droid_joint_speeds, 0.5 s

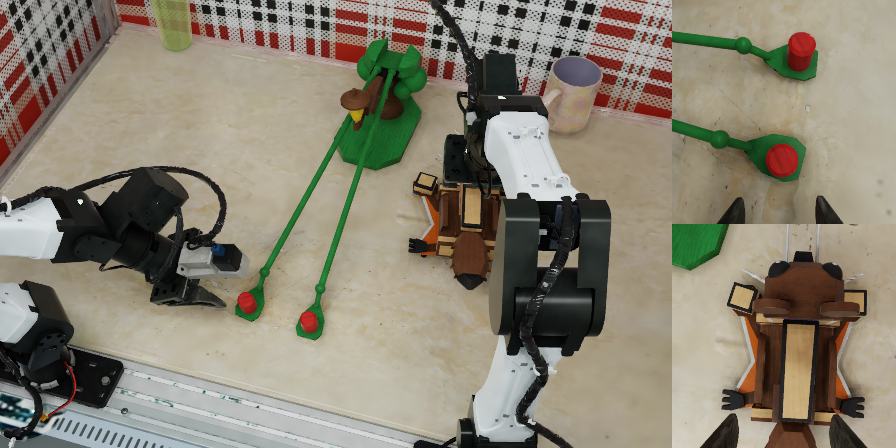R joints 14 92 76 -46 0 3, 382 -207 154, 46 11 -88, 20 -98 -2, 53. L joints -41 54 22 -20 17 40, 155 104 64, 25 -61 -75, -97 -12 -22, 43. Camera -397 -216 952, 62 17 -77, 27 -96 0

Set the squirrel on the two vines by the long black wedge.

[0.00, 0.04, -0.04, 0.09, 0.00, 0.00, 0.44, 0.01, -0.01, -0.01, 0.00, 0.00, 0.00, 0.54]
